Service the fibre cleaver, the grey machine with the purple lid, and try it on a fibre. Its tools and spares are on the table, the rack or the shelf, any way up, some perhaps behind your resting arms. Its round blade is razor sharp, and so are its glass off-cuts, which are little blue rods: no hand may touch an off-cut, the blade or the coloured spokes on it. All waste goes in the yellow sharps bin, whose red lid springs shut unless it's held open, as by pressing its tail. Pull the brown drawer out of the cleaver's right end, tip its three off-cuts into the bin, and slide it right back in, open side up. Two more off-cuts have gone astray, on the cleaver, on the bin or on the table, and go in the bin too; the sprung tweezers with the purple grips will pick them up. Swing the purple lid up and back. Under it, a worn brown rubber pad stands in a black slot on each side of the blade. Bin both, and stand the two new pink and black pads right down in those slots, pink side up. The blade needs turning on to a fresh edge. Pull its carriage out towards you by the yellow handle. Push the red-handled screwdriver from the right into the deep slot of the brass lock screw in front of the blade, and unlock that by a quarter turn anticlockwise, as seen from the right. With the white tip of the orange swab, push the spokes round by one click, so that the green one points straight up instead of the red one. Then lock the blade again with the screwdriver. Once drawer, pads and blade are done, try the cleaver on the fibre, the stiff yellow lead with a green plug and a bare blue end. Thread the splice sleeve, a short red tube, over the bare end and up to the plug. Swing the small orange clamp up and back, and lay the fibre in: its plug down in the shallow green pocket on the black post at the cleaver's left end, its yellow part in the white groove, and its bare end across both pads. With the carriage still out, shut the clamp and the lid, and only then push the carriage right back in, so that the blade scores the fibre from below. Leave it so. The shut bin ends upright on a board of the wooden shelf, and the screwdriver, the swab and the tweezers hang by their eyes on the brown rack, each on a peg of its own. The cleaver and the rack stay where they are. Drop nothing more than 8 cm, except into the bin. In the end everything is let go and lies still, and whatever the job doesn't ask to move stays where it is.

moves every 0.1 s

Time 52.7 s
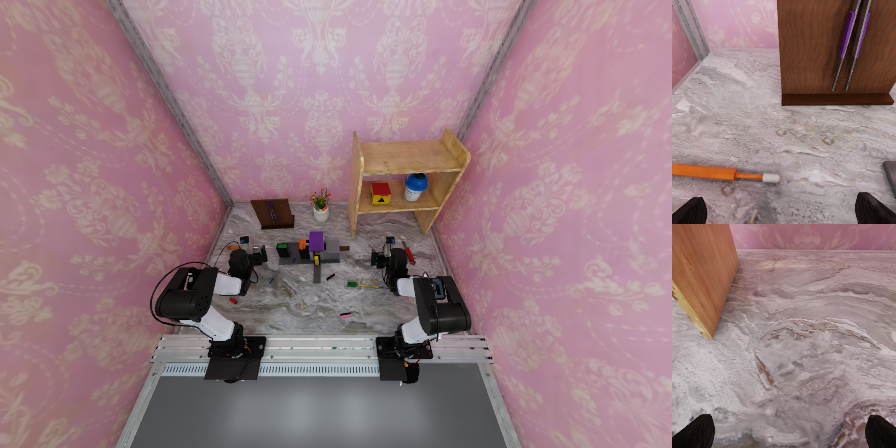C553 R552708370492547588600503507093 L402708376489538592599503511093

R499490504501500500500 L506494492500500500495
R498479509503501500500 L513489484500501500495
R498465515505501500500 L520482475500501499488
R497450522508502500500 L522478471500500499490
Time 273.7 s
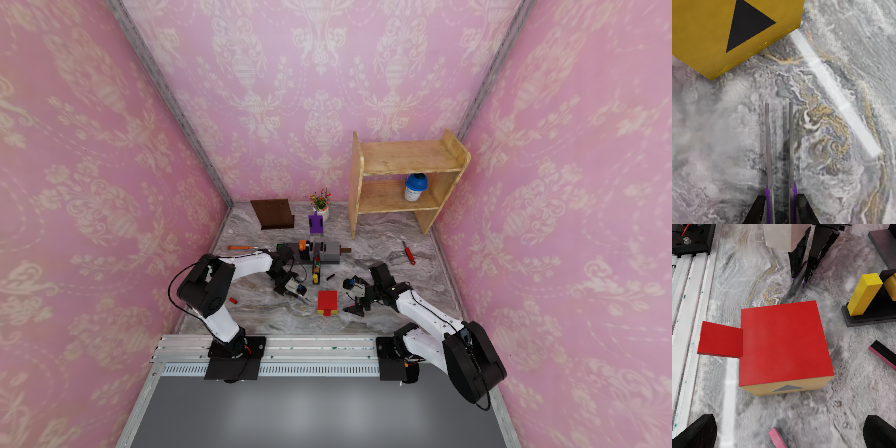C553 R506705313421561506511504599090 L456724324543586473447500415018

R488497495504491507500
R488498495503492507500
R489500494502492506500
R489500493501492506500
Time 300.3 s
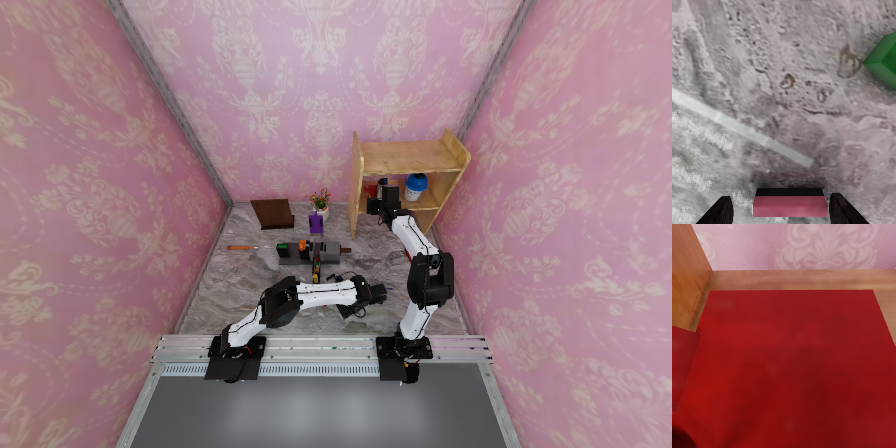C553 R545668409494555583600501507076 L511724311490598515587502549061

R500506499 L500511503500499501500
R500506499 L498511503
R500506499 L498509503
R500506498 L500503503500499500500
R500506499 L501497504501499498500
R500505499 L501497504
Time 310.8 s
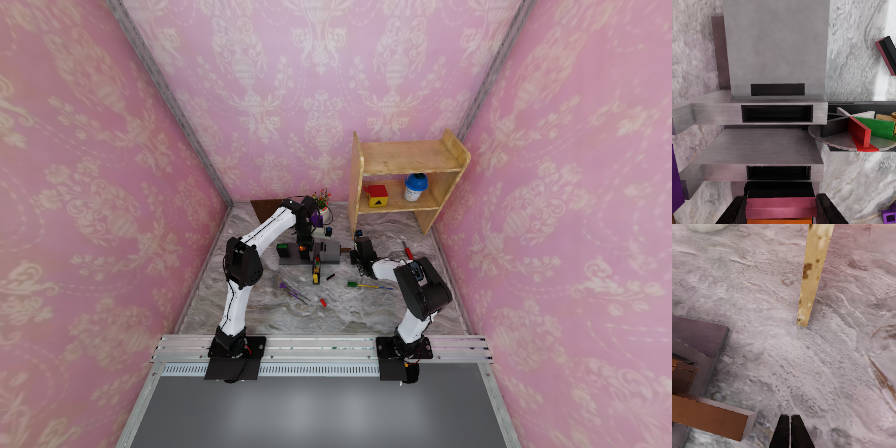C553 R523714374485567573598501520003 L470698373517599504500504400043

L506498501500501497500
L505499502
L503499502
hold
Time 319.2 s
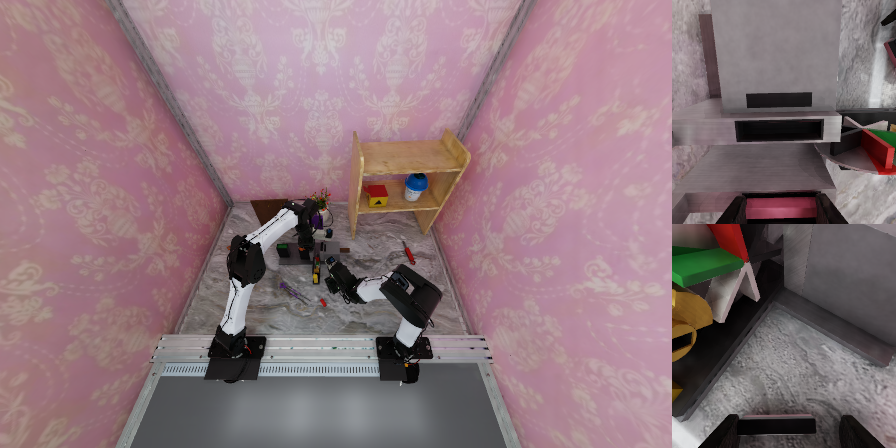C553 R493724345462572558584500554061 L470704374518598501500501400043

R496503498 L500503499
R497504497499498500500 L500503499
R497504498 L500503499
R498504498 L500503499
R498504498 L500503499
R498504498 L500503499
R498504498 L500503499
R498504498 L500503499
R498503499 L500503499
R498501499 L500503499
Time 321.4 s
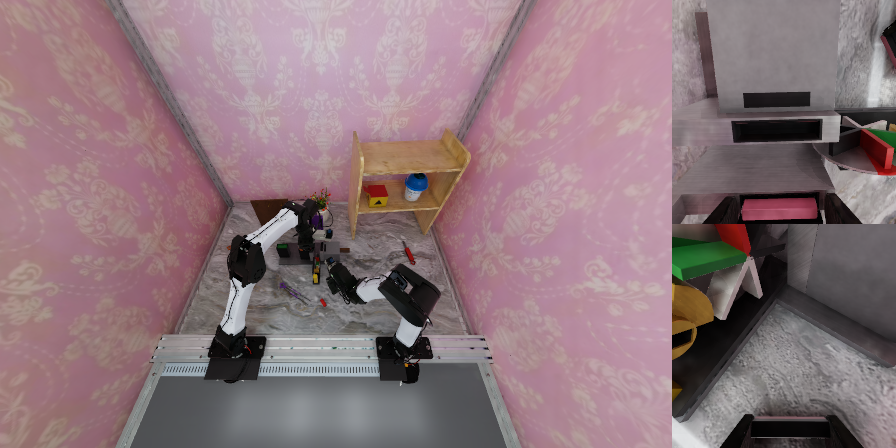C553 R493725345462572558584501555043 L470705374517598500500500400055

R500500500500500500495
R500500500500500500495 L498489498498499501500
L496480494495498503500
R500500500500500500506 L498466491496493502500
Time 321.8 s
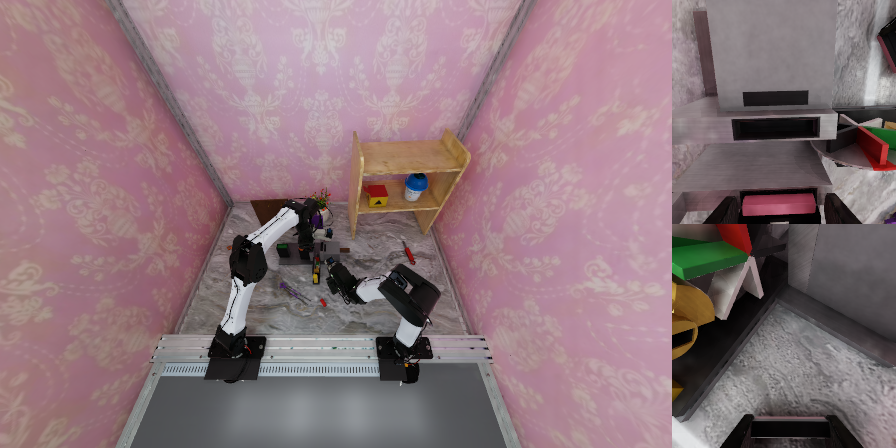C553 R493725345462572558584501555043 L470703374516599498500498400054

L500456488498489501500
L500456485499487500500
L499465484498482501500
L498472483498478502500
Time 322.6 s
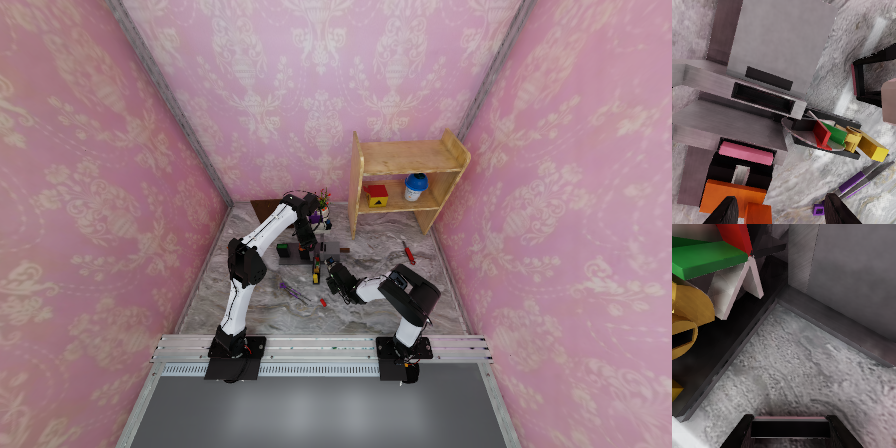C553 R493725345462572558584501555043 L470692367514599495537490408054

L493471485501471502500
L493474483500470502500
L492476482500469502500
L491477482500469503500
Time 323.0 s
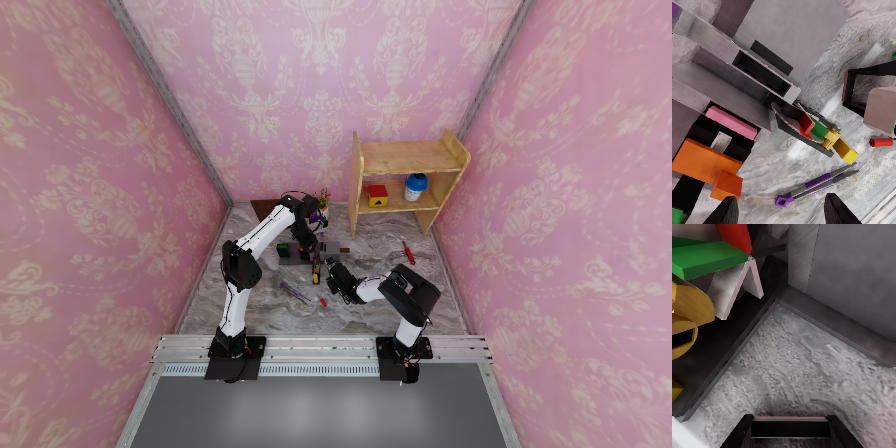C553 R493725345462572558584501555043 L468689362513599495561488422054

L491478483501469503495
L492478484502469502495
L491481483502468502500
L492482485503468502500
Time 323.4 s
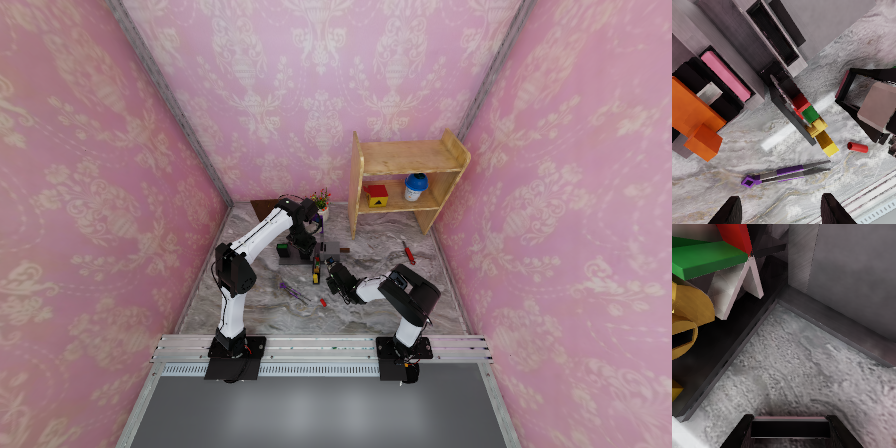C553 R493725345462572558584501555043 L466688355510599493581488443050

L493483487504468502500
L493485487504468502500
L492487487504468502500
L491488487504468502500
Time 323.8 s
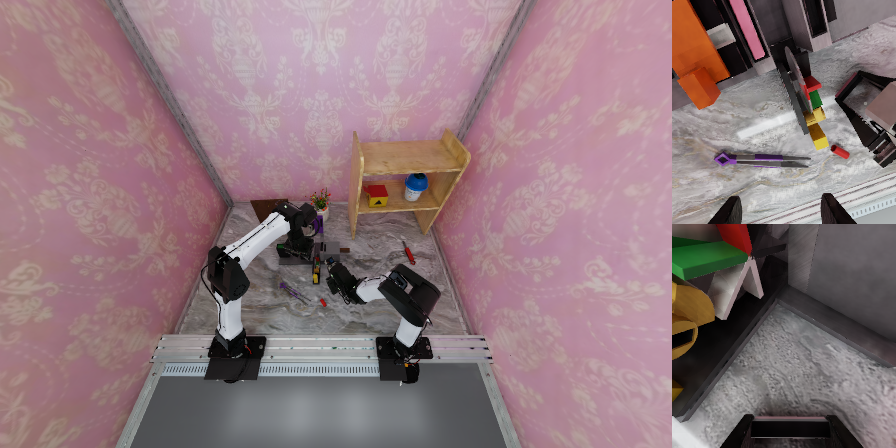C553 R493725345462572558584501555043 L464688349508599493595490469050

L491489488505468502500
L491490488505468502500
L491492488505469502500
L490494489505469502500
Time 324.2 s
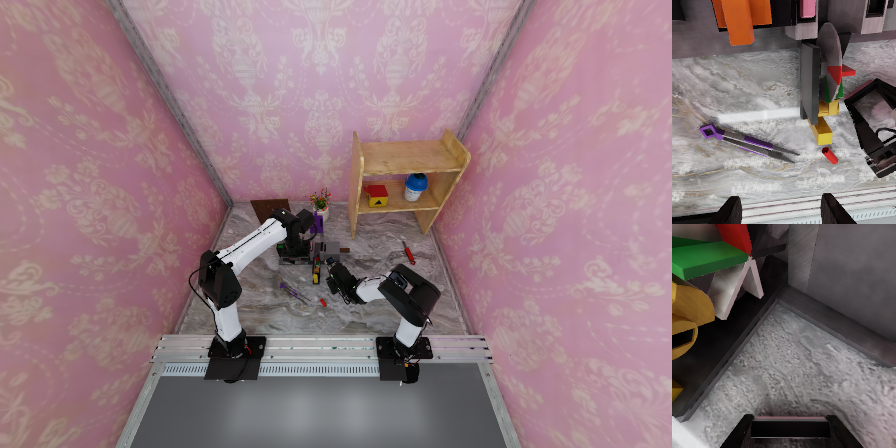C553 R493725345462572558584501555043 L462690343506600492600494497050

L490496489506468502500
L489498489506468502500
L490499489506468502495
L490500489506468502495
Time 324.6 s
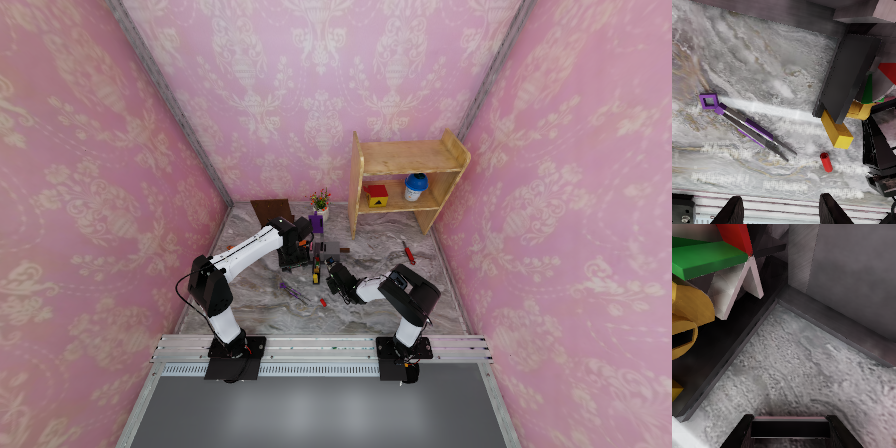C553 R493725345462572558584501555043 L459693337504600492596498526047

L489502490507468502500
L489503490507468502500
L488505490507468502500
L489506491507468502500
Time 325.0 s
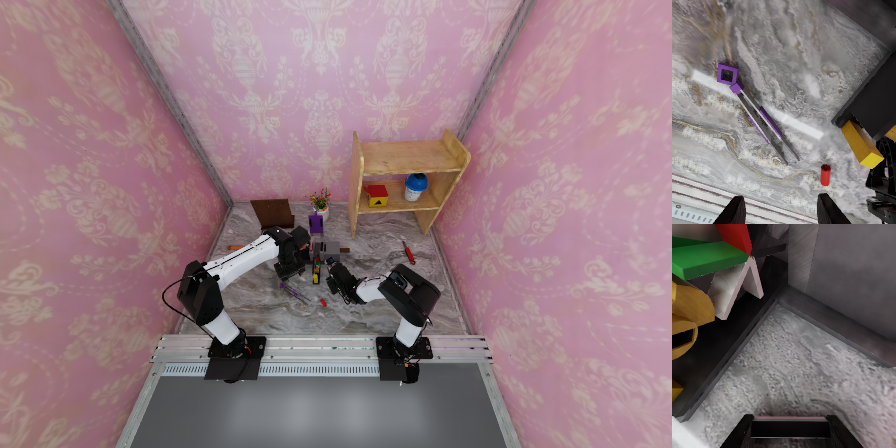C553 R493725345462572558584501555043 L455698331503600493585502553045

L488508491507468502500
L489509491507468503500
L489511492507470502500
L490511494507472502500
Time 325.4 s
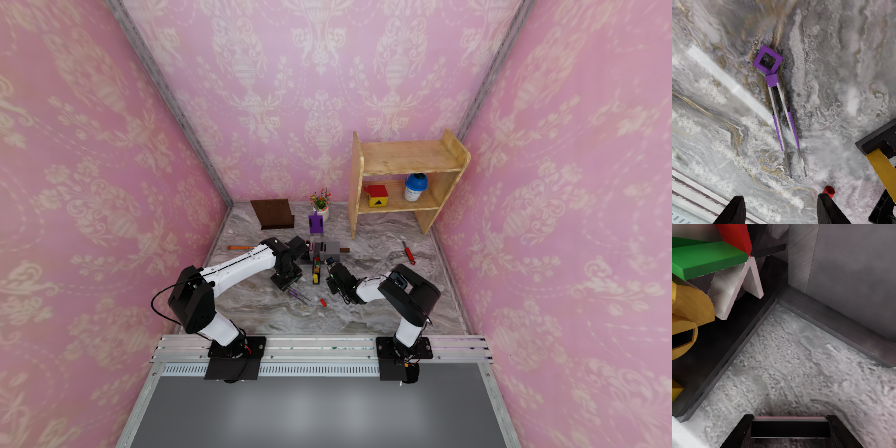C553 R493725345462572558584501555043 L452704325501600493567505574045

L491509498508476502500
L496507504508484501500
L499505507508490501500
L500504509507494500500
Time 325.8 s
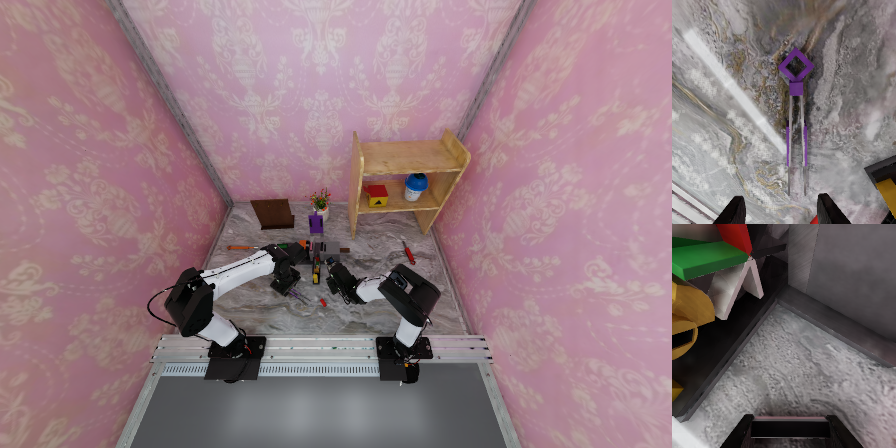C553 R493725345462572558584501555043 L451709324501600495554504584045

L499504508506496501500
L498504507506498501500
L497505507505498502500
L497506506504499502500
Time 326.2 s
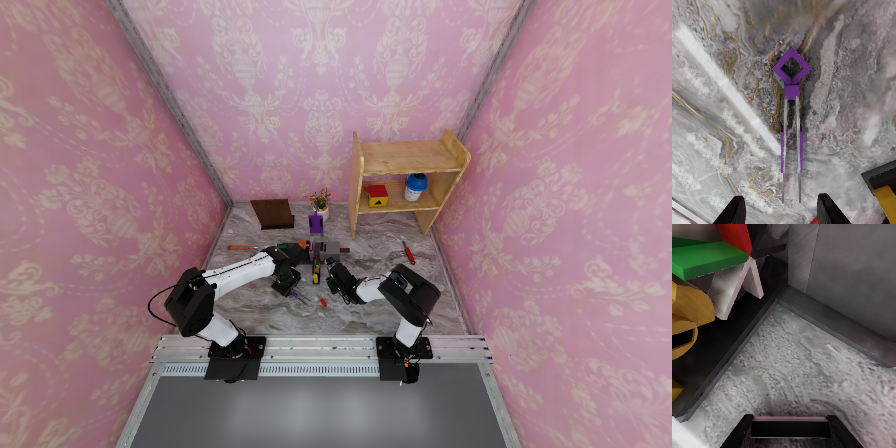C553 R493725345462572558584501555043 L451711325502600496553502585045

L497505506504499502500
L496502505504499503500
L496500505504499503500
L496498505504499503500
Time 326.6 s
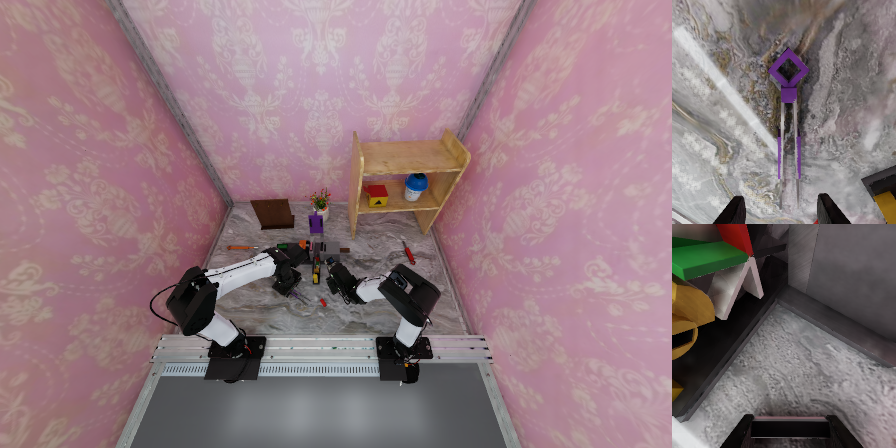C553 R493725345462572558584501555043 L451713325502600497553501585045

L496498504504499503500
L495497504503499503500
L495497503503499503500
L496497503503499502500
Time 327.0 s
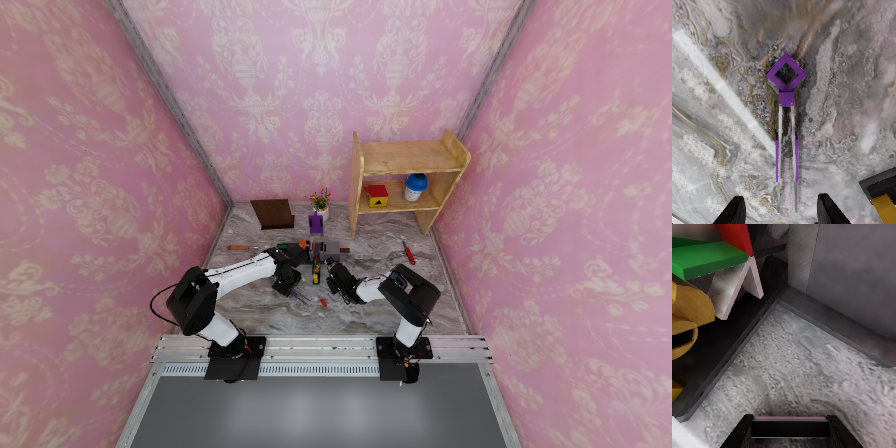C553 R493725345462572558584501555043 L451713326501600499552501585045

L497498502
L498498501
L499498500
L500498499
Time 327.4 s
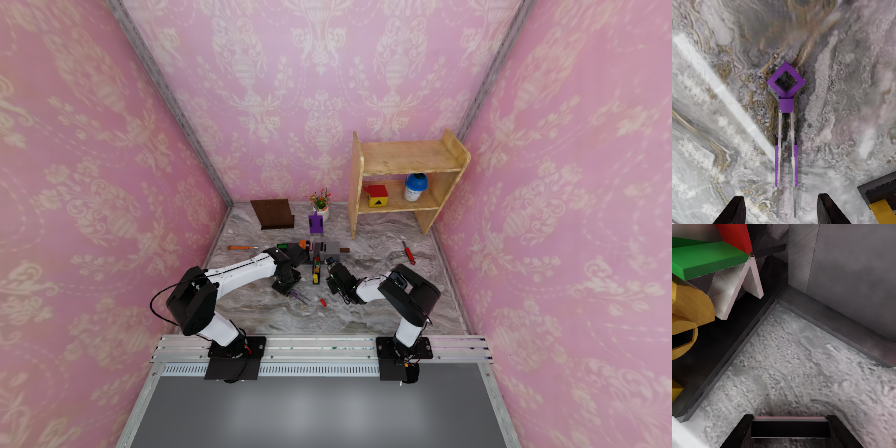C553 R493725345462572558584501555043 L450713326499600500552500586045

L500498499
L501498500
hold
hold
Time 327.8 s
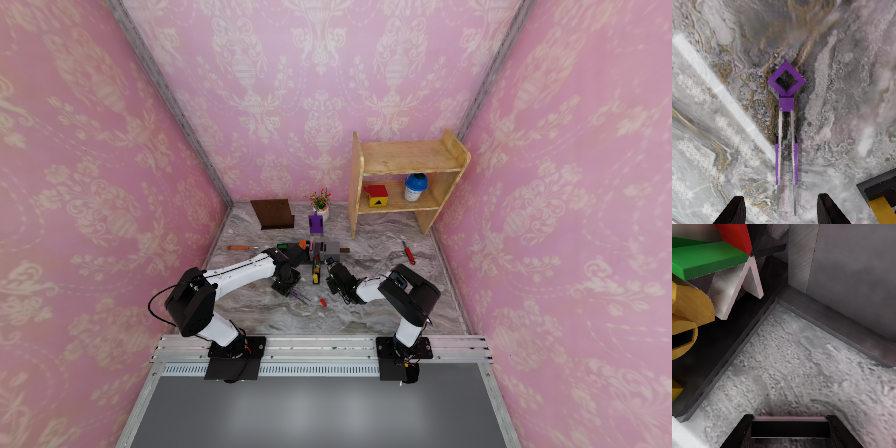C553 R493725345462572558584501555043 L450712326500600500552500585045

hold
R501485499499500499500
R501471498498500498500
R501470498
R507463493494502499500
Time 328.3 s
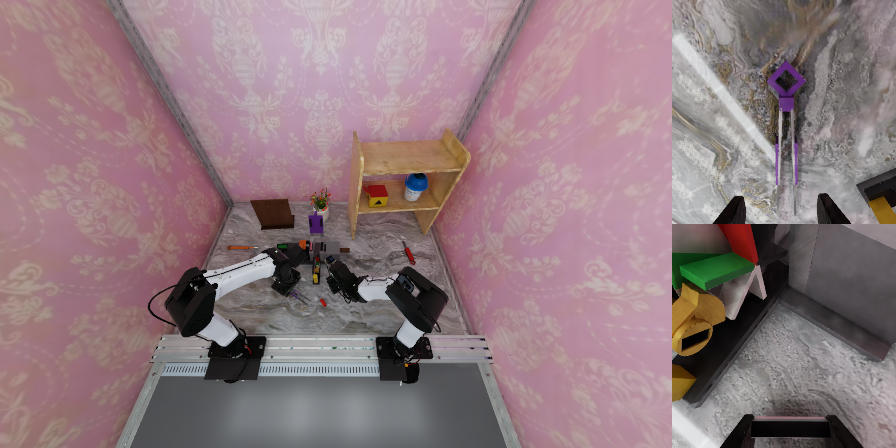C553 R494720344463575555583500555043 L450712326500600500552500585045

R517465486489505498500
R518472486489505497500
R520479481486505496500
R521489474482504494500
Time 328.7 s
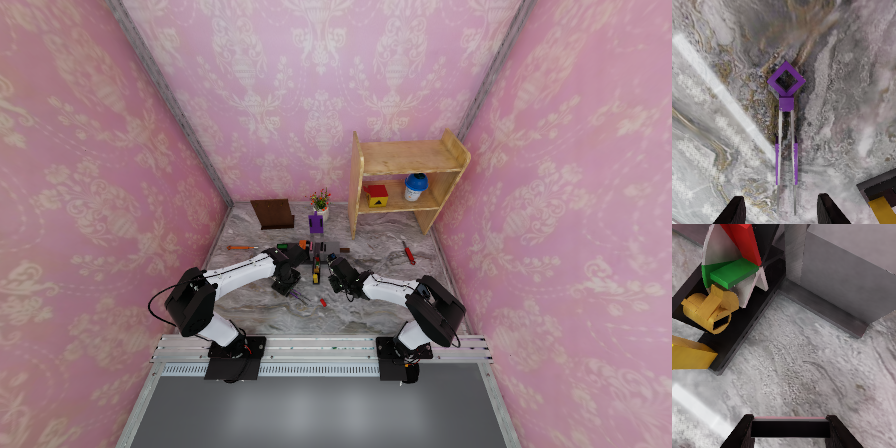C553 R497714339468582547585503553043 L450712326500600500552500585045

R523493469479504492500
R522491470478504492500
R520492472478505492500
R520495473478505491500
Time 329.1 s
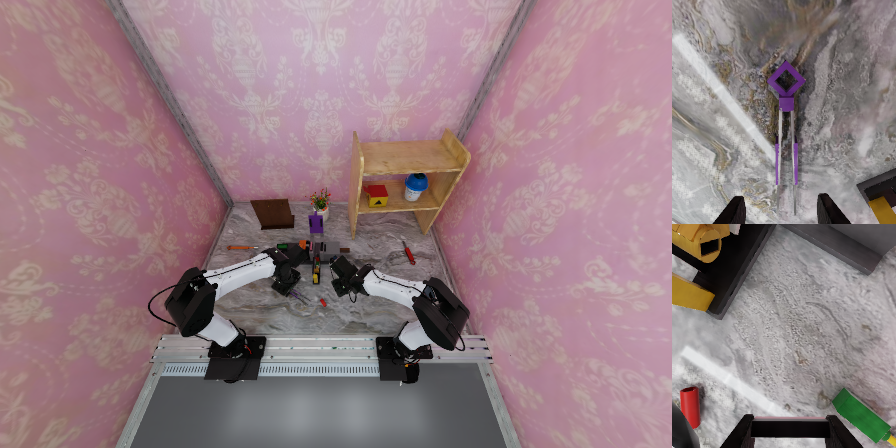C553 R502713330476593529586506551043 L450712326500600500552500585045

R519497474477507490500
R518499475475508489500
R516500478474509488500
R514499479474510488500
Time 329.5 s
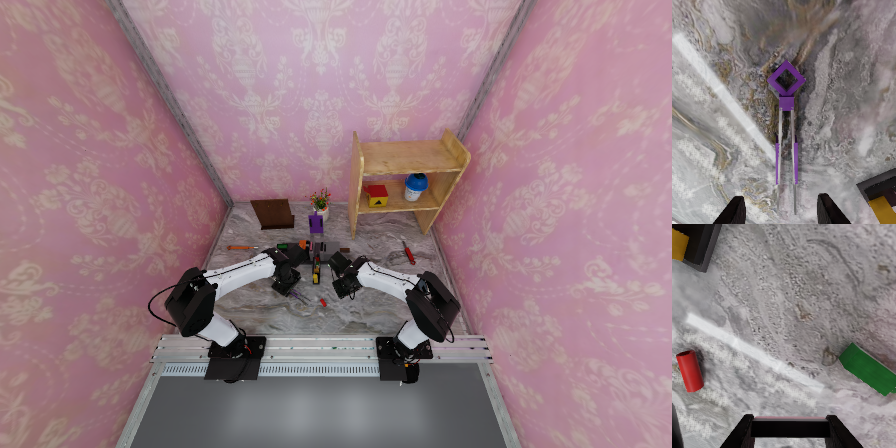C553 R505714324487599508589508545043 L450712326500600500552500585045

R511499482475511487500
R508498482475511487500
R504498487475512486500 L502507503501500500494
R501498489475512486500 L505515506502501499494
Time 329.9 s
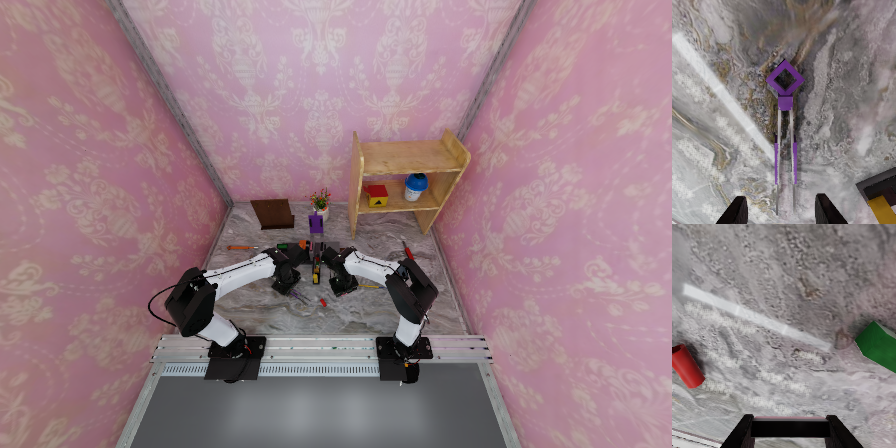C553 R504716322498599486593507536043 L451713327501600501552499585041

R499502492476513485500 L505523506501501499494
R499504492478512486500 L502529503
R503501491482510488500 L501525501
R507501491488507492500 L501519501
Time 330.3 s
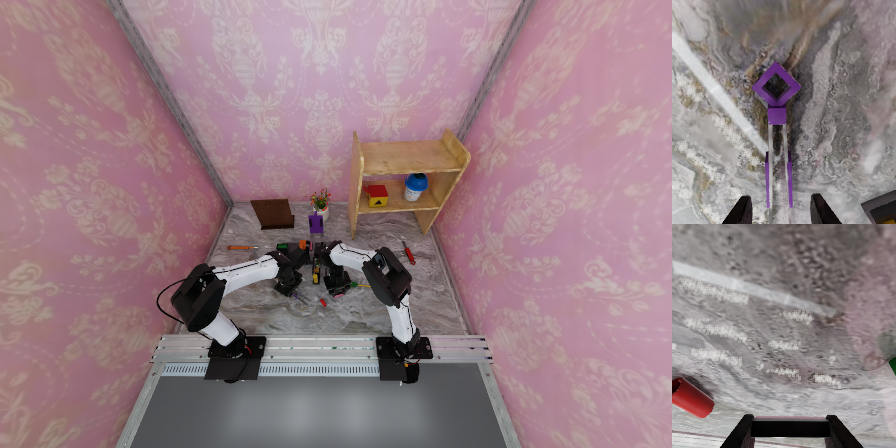C553 R501721322507595469596502527043 L452719327501600501552498585037

R509500492492505495500 L501514501
R509501494495504496500 L499513500
R508503495496504496500 L498513498
R508503496496504497500 L497512498
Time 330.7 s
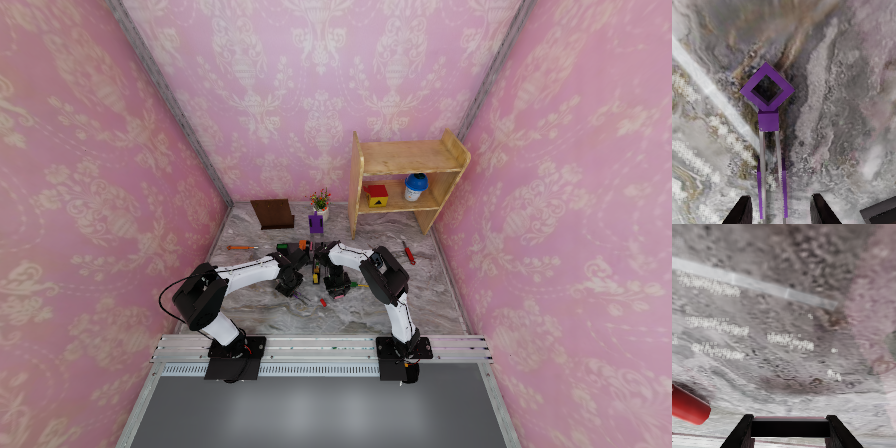C553 R501722321508594466597501526043 L452721328502600502552497585037

R508505496497503497500 L497512497498501502500
R508506496497503497500 L496514496498501502500
R508506496497503497500 L495515495497501503500
R508504496497503497500 L495513495497501502500
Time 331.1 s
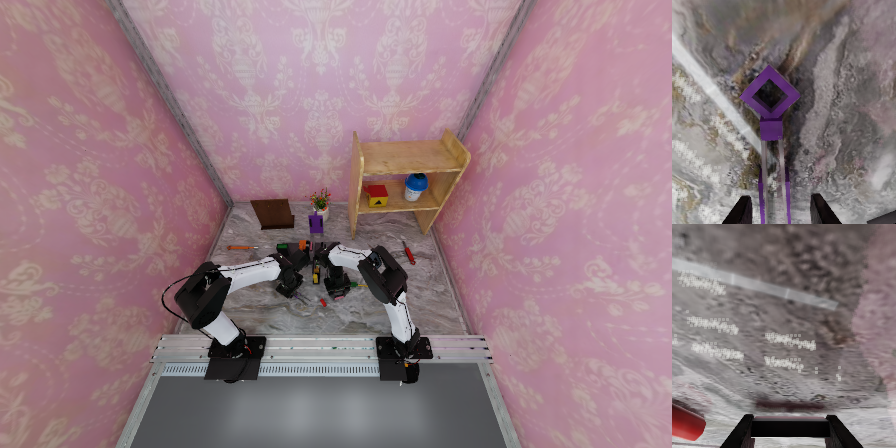C553 R501725321508594466597501525043 L452723327501600501552498585037

R508501496497503497500 L496510497
R508498496497503497500 L497507497
R508499496497503497500 L497507497
R508499496497503497500 L497507496
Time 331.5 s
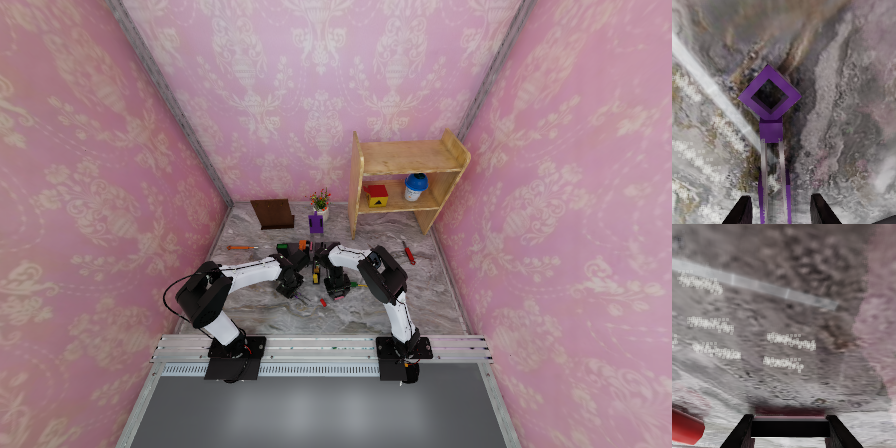C553 R501725321508594466597501525043 L452723327502600501552498585037

R508498496497502497500 L497507497
R508498496497502497500 L497506497
R507499496497501497500 L498503498
R506499496498501498500
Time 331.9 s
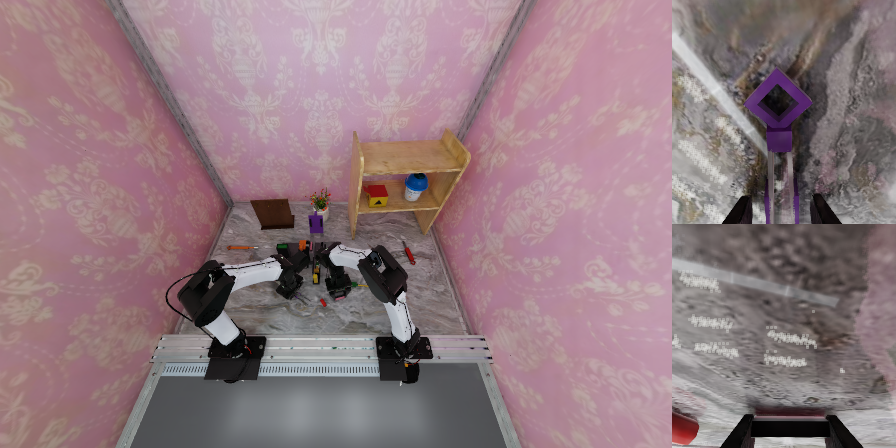C553 R502725320508593464597500523043 L451725327500600500553500585037

R503498497
R502498499
hold
hold
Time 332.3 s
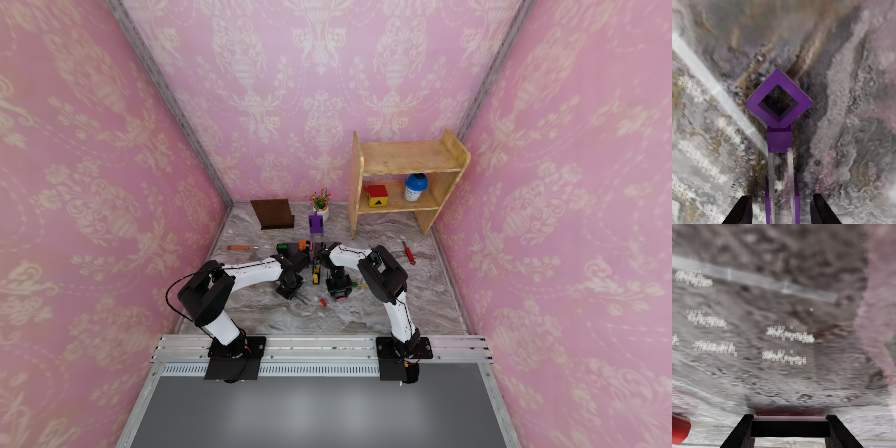C553 R503725320509592463597499523043 L451725327500600500553500585037

hold
R499499501
R499499501
R499499501
R499499501
R499499501
R499499501
L500500500501500500470
L500500500500500500470
L500500501501500500486
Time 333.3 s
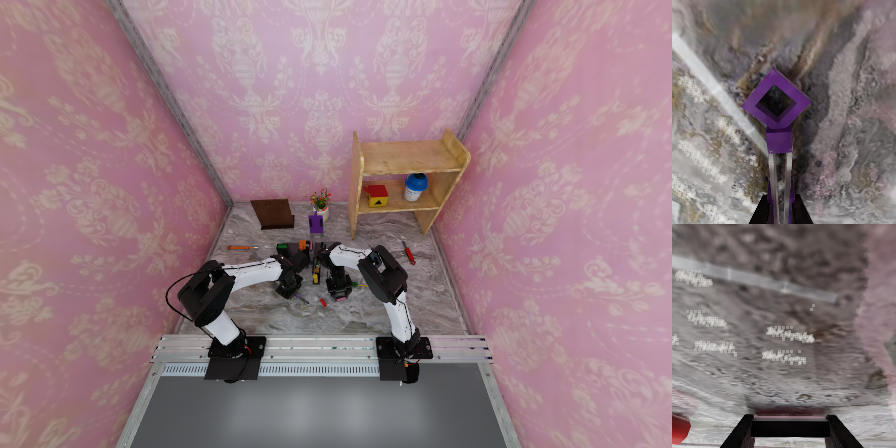C553 R503725320509592463597499523043 L451725326500600500553500585013

L500500501501499500495
L500500500500500500495
L500500501500500500495
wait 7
R499499500500500500518
